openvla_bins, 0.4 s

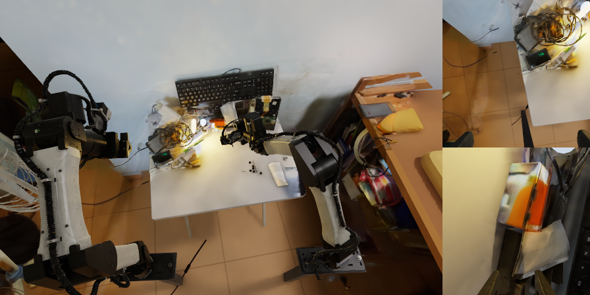R 69 -94 1034, -40 -34 85, -27 -84 -47, 34. L -317 4 667, 2 11 99, 100 -5 -1, 94. Camera 848, -2 -56 -83

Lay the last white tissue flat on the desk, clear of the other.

125 125 136 128 128 128 92 128 128 128 128 128 128 255
